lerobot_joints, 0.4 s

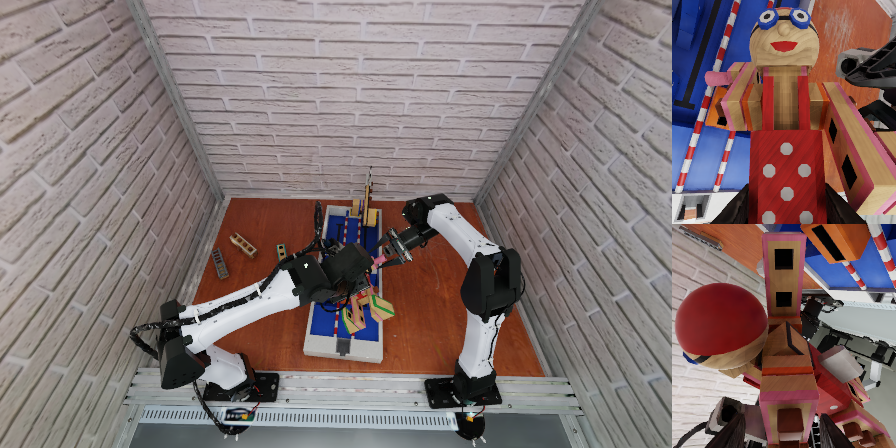R joints 13 115 103 -93 -66 46, 288 -59 233, -37 84 -39, -75 -52 -42, 47. L joints -60 83 80 -51 -11 -76, 216 -4 237, 44 -40 -80, 21 -82 53, 46. Camera -118 50 890, 63 1 -78, 2 -100 1
{"right_j1.pos": 12.6, "right_j2.pos": 115.1, "right_j3.pos": 103.2, "right_j4.pos": -93.4, "right_j5.pos": -65.8, "right_j6.pos": 46.1, "right_grip.pos": 51, "left_j1.pos": -60.5, "left_j2.pos": 82.7, "left_j3.pos": 79.6, "left_j4.pos": -50.9, "left_j5.pos": -11.4, "left_j6.pos": -76.4, "left_grip.pos": 50}

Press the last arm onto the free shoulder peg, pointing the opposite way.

{"right_j1.pos": 12.2, "right_j2.pos": 115.2, "right_j3.pos": 104.2, "right_j4.pos": -93.9, "right_j5.pos": -65.7, "right_j6.pos": 45.5, "right_grip.pos": 53, "left_j1.pos": -60.4, "left_j2.pos": 82.0, "left_j3.pos": 80.3, "left_j4.pos": -49.1, "left_j5.pos": -10.2, "left_j6.pos": -76.0, "left_grip.pos": 0}
